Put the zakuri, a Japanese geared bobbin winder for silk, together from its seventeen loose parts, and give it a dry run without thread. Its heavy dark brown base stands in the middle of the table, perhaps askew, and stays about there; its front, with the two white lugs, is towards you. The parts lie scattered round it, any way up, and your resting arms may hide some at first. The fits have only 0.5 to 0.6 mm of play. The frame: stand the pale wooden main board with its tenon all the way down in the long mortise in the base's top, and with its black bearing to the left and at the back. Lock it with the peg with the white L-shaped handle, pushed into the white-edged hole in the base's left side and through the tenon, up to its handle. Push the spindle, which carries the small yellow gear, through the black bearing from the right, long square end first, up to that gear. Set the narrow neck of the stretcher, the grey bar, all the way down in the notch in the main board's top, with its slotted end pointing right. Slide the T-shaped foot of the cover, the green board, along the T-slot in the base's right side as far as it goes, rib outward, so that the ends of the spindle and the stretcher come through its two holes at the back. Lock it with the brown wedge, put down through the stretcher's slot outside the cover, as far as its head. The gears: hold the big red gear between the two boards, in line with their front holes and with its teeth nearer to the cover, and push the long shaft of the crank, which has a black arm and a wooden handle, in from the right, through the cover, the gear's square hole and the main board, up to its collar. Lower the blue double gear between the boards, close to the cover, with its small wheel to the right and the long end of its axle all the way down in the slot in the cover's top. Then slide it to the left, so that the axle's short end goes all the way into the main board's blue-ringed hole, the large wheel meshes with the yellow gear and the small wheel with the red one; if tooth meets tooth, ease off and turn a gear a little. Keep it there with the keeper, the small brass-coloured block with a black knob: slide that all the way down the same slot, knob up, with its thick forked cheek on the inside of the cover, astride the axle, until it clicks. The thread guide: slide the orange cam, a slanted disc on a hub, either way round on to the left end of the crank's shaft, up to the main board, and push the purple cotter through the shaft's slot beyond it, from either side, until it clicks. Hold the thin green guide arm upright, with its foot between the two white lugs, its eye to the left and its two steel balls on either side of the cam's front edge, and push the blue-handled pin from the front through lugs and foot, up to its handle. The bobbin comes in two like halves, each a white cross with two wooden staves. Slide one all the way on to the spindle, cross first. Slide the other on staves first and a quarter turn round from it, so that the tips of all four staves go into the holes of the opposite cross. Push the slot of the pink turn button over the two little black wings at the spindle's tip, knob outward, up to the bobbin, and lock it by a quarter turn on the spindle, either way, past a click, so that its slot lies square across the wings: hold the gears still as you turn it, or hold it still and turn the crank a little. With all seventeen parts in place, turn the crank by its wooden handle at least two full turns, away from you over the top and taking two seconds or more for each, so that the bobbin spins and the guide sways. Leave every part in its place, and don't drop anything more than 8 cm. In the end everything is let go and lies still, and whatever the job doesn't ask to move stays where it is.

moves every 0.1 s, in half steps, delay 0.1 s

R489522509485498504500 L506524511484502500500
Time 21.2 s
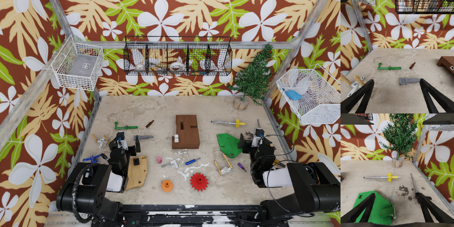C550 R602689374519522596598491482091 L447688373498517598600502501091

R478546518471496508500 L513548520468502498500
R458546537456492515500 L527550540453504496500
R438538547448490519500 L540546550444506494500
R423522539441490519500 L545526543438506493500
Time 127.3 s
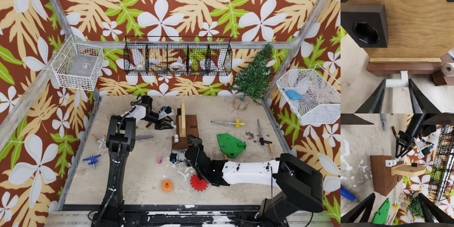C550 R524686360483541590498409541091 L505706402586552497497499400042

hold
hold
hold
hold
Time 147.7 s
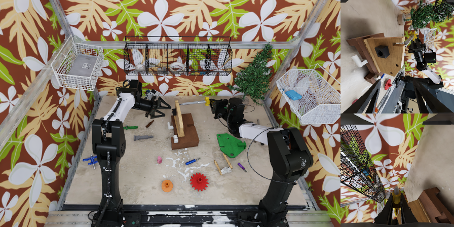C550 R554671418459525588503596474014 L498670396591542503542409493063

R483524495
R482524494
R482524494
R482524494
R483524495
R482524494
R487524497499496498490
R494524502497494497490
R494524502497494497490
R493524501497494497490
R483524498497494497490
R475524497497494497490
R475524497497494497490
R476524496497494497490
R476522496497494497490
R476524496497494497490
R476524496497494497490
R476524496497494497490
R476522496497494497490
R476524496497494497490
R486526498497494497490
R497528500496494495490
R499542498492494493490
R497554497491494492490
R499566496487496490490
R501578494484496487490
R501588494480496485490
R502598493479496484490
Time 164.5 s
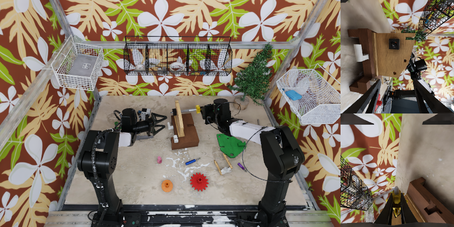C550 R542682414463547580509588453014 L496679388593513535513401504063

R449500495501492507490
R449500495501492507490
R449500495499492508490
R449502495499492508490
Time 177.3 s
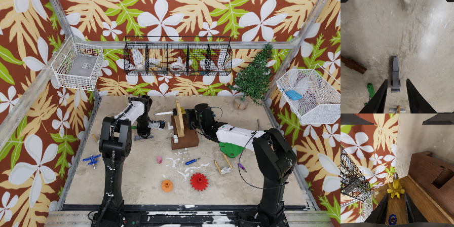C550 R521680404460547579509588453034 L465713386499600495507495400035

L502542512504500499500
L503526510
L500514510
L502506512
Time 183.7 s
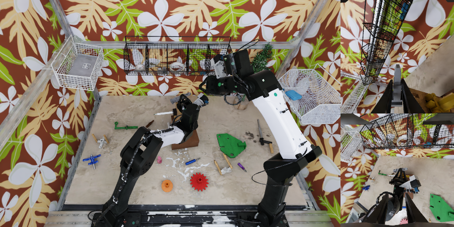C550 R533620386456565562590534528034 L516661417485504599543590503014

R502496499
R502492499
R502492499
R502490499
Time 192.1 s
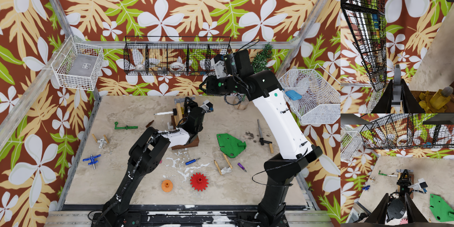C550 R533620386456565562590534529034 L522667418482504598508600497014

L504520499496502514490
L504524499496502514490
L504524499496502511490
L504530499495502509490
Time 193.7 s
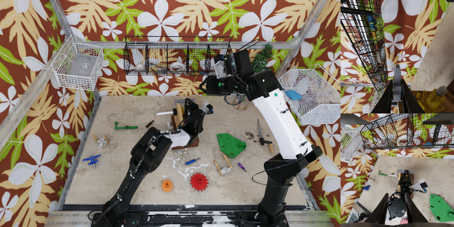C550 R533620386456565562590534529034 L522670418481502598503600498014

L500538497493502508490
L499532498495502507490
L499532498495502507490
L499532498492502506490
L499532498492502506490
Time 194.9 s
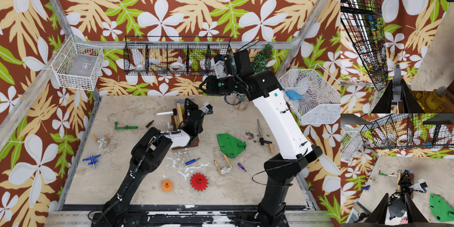C550 R533620386456565562590534529034 L522670418481501598503600499014

L500530500492502506490
L500528500492502506490
L500526500492502506490
L500514500
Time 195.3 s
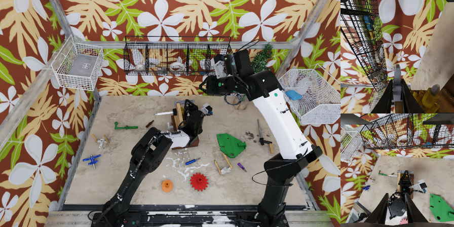C550 R533620386456565562590534529034 L522673418482504598501600497014

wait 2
L502500499
L506504498497502503490
L505506496495504504490
L502508493492504506490
L498512494491504508490
L493512495488502507490
L492510496489500506490
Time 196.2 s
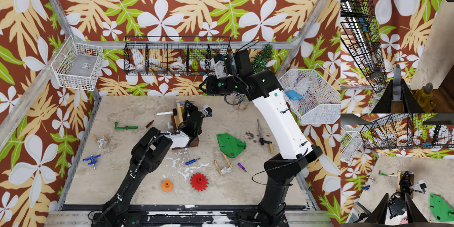C550 R533620386456565562590534529034 L522674418483505598500600495014

L490510500492498506490
L494510502492498506490
L500508503492498506490
L506508501492500506490
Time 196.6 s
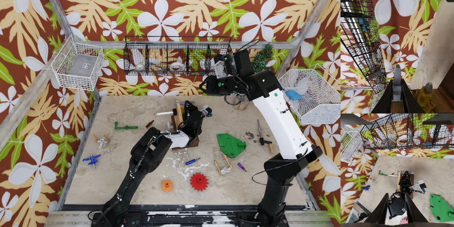C550 R533620386456565562590534529034 L522674418483506598500600494014

L508508501494500505490
L507508499494498505490
L509508498494498505490
L505508496495496507490
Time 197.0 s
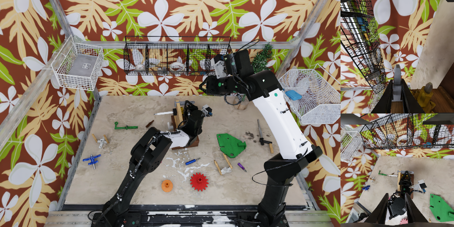C550 R533620386456565562590534529034 L522674418483507598499600493014

L501510494495496507490
L497510497497496505490
L493510498495494507490
L493512498495496507490
L494512499495498507490
L499512498495500507490
L500512497495500507490
L500512497495500507490
L500512497495500507490
L500512497495500507490
L500512497495500507490
L500500500500500500490
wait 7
L500500500500500500514
L500500500500500500509
L500500500500500500507
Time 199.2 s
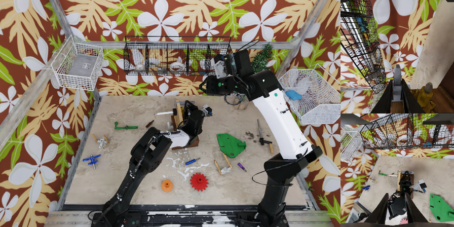C550 R533620386456565562590534529034 L522675418483508598499600492019

L500490500
L498492501
L500492500
L500492500
L500492500
L498492501
L500492500
L500492500
L500494500
L501494502
L501494502
L501494502
L500494500
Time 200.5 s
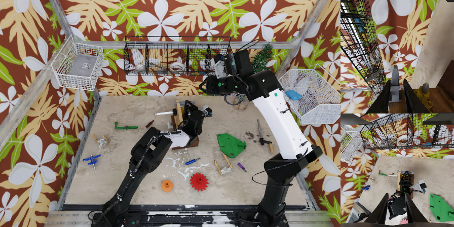C550 R533620386456565562590534529034 L522675418483508598499600492023

L500494500
L500494500
L500494500
L500494500
L500496500
L500496500
L500496500
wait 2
R515514503498494488491 L501494482
R531526506500490477491 L501490460502498499500
R561554512496480460494 L504490438
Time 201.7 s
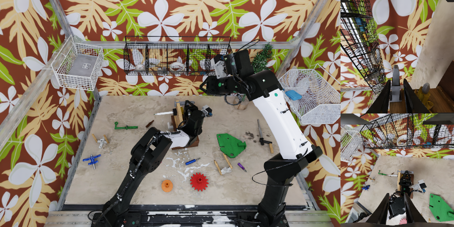C550 R534620386456565562590533529029 L522675418483507598500600493023

R587582522493476447500 L507488420
R607604522487468439500 L508486411
R612618512484460436500 L505478414502494499500
R611626498479452435500 L496452421503492497500
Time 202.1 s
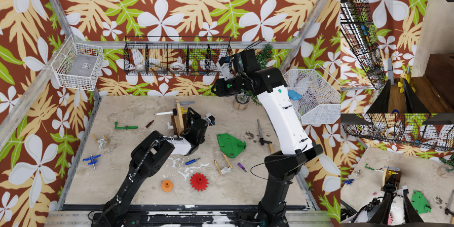C550 R549629390468575558593513535026 L526679406485509598496599491023

R611630488475446438500 L489430426503488497500
R609618476475436443500 L468390451503486497500
R609616469473430447500 L449364475502482496500
R603616458472420453500 L414368523502478496500
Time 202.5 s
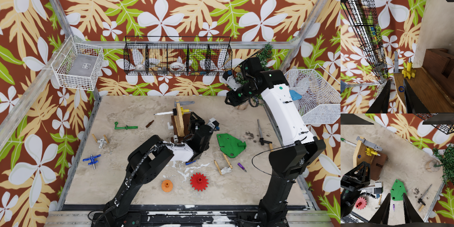C550 R569647390482589542584491554026 L527671396483508598496600491023

R596620451472412459500 L390382561500474497500
R584624445474400464500 L376408585500472497500
R576620441476392470500 L378430585500474500500
R559622445484390480500 L410444560500482500500
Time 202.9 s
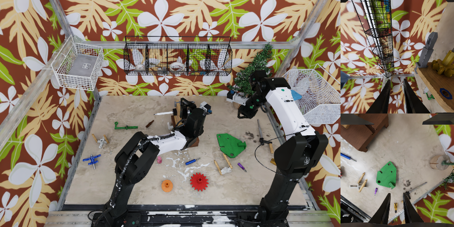C550 R587667384490597521556488582026 L511655405470506595499600493023

R546622452489392486500 L439448539500490497500
R527620457492412493500 L471460518
R514612463494430499500 L488470504
R502586470497454503500 L496476498
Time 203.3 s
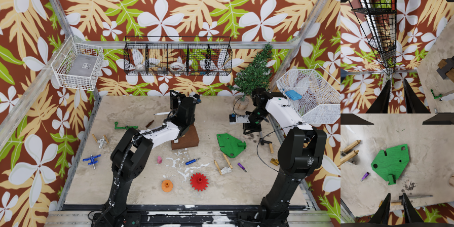C550 R595689377491599506514495599026 L500651413462507592500600493023

R497566474497472505500 L496474498
R496534483498484504500 L496472498
R495516484497490505500 L497472497
R495506484497494505500 L496472495
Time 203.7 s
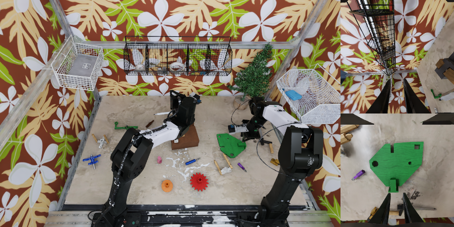C550 R596699375491599505500495600026 L501652413462508592499600491023

R494504479494496505500 L496472495
R494504477491496505500 L495476497
R494502477491496505500 L499486498
R494502477491498505500
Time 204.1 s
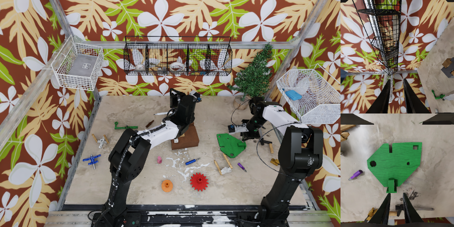C550 R596699375490599506499494600026 L500648412463507593501600493023

R495502478493498503500 L501506502
R497500484494500502500 L500508500
R498498491 L500506500
R500496497 L501506502
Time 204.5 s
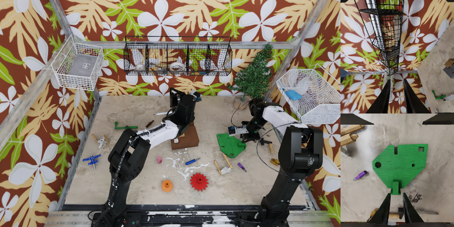C550 R595700373489599502498497600026 L500648412463507593501600493023

R501496502 L500508500
R501496502 L500506500
R500496503 L500506500
R500496503 L500506500
L500506500
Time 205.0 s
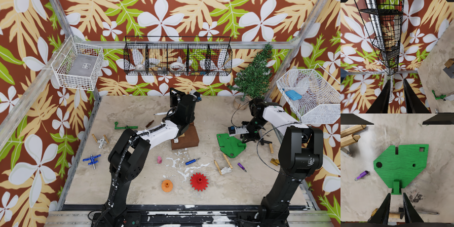C550 R595700372488599502498498600026 L500648412463507593501600493023

L500506500
L500506500
L500506500
L500506500
L500506500
L500506500
L500506500
L500506500
L500504500
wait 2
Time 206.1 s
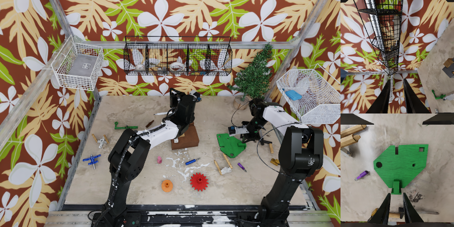C550 R595700372488599502498498600026 L500648412463507593501600493023

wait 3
R499518506
R496536508504502499500
R495550507
R494562499
R494558499497500500500
R492558496
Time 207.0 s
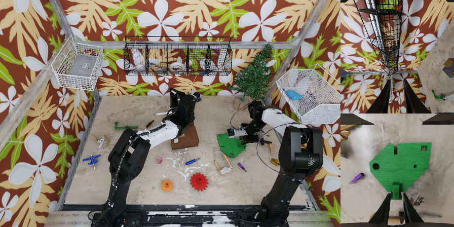C550 R595704372488599504499496600026 L500648412463507593501600493023

R492548496
R494544492493500501500
R493534495493500501500
R495532494493500501500
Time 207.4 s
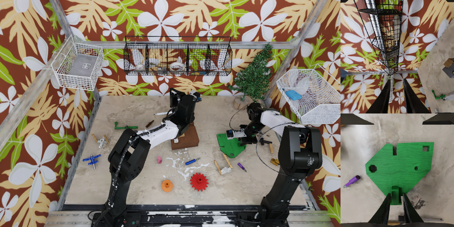C550 R595707373489599506499494600026 L500648412463507593501600493023

R497530493493500501500
R495530491493500501500
R495528491493500501500
R495526491493500501500
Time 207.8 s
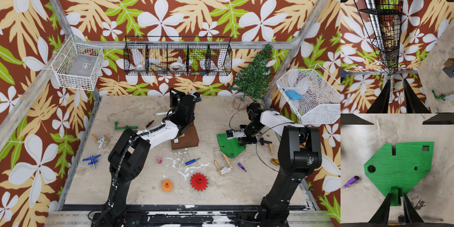C550 R595708373489599506499494600026 L500648412463507593501600493023

R495526491493498501474
R495526491493498501474
R496526495494498499488
R496528488492498499500
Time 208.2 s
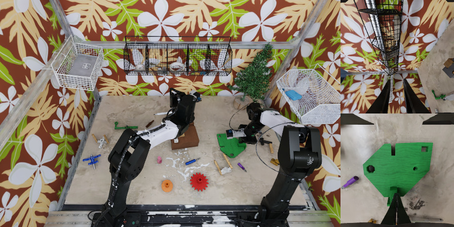C550 R595707373488599506500494600000 L500648412463507593501600493023

R496526488492498499500
R497526490492498499500
R497526490492498499500
R496526488492498499500
R496526488492498499500
R497526490492498499500
R496526488492498499500
R496526488492498499500
R496526488492498499500
R496526488493498501500
R497526490493498501525
R496526488492498499525
R497526490493498501518
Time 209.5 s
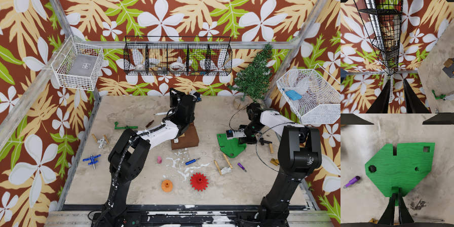C550 R595707373489599506499494600015 L500648412463507593501600493023

R497526487492500499500
R497526484490498500500
R497526484490498500500
R497526484490498500500
R497526484490498500500
R497526484490498500500
R497526484490498500500
R497526484490498500500
R497526484490498500500
R497526484490498500500
R497526484490498500500
R501504479490498500500
R501480473487498500500
R506450479492498499500
R510418490497498500500
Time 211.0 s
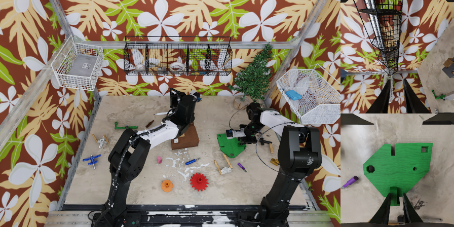C550 R595707373488599505499495600024 L500648412463507593501600493023

R511434501500498500500
R507462497
R504482489
R502484490
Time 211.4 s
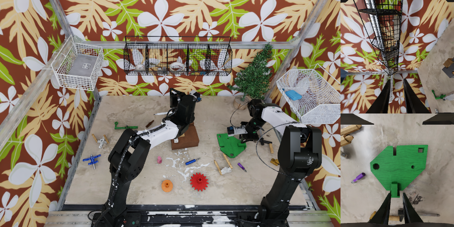C550 R595702373488599503499497600024 L500648412463507593501600493023

R504484492
R504484492
R504484492
R504484492
R504484492
R503484495
R503488497
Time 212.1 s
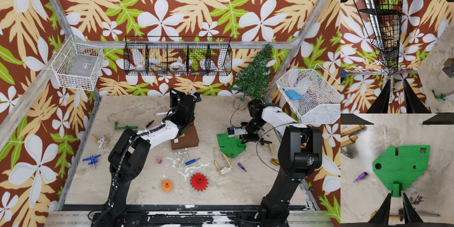C550 R595701372488599502498498600024 L500648412463507593501600493023

R503494500
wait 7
R499520506
R499536511502504499500
R498550510
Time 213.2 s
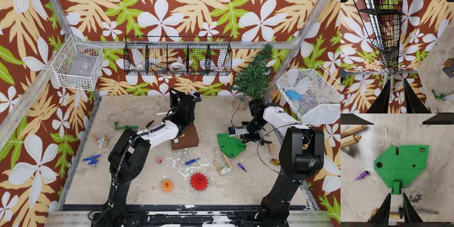C550 R595700372488599503498497600024 L500648412463507593501600493023

R495558509
R492560506
R493558503497502500500
R495544504
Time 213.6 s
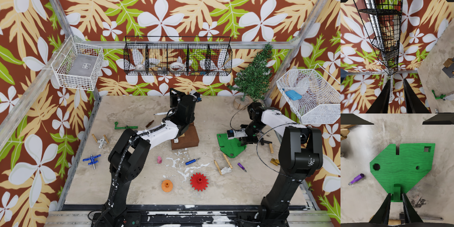C550 R595706371488599503498496600024 L500648412463507593501600493023

R496530508
R496522508
R495518504
R497520503
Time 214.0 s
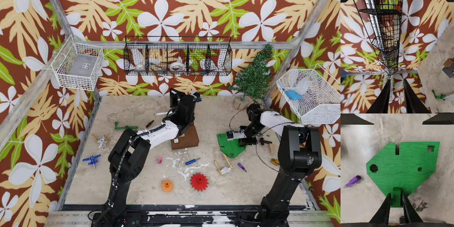C550 R595709372488599504498496600024 L500648412463507593501600493023

R496520501
R496516501
R497510500
R497504500
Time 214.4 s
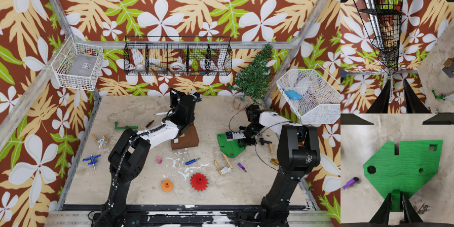C550 R595711372488599503499497600024 L500648412463507593501600493023

hold
R500500500499500498475
R500500500499500498475
R502500499500500500485
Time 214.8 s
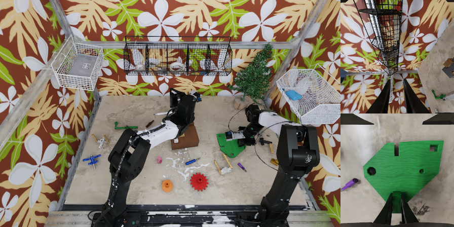C550 R595711372488599503499497600016 L500648412463507593501600493023

R502500499500500500485
R502500499500500500485
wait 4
R501478492497500500490 L521512514496518483508
R499458486493500501490 L544526526492534465508
R478422492494526512490 L570536533483550437505
R457390504499552524490 L584536538475558415500
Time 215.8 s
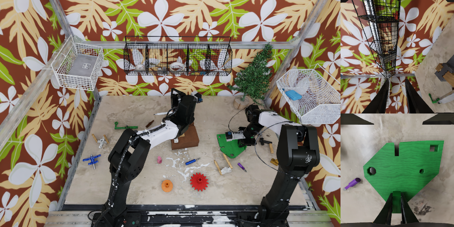C550 R595710371488599500500500600016 L504651414472511595508599490030

R422358511501582543490 L587538525460556396500
R394334508502600557490 L587550507445552390500
R376320499492610570490 L586558479428544388500
R369318490483614581490 L584560458418538389500
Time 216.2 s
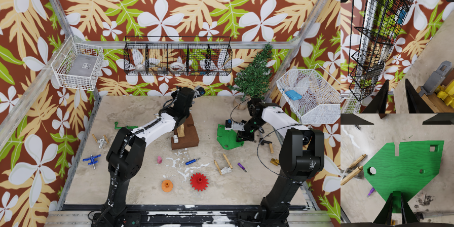C550 R586695371475597505536504593016 L516654418507531595546583470030

R375328482474602583490 L577554436406526393500
R386334476471590582490 L567548420399520397500
R411360479479564566490 L557532405391510403500
R432380486487544554490 L550520396385504408500
